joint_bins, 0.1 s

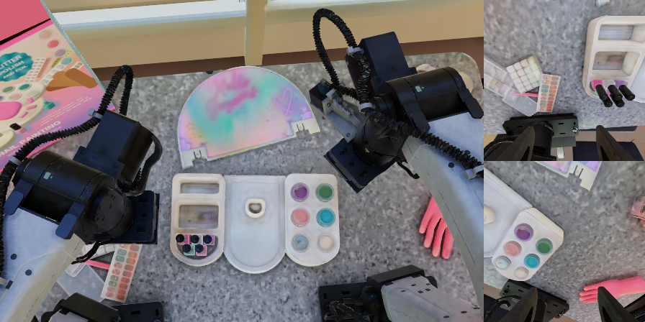R joints 10 77 66 -78 -1 -24, 213 -192 154, 1 1 -100, 56 -83 0, 59. L joints -27 67 58 -81 0 -22, 149 152 152, -1 0 -100, -9 -100 0, 60. Camera 56 -4 815, 25 -2 -97, -9 -100 0

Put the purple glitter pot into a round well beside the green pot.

128 128 128 128 128 128 162 128 128 128 128 128 128 164
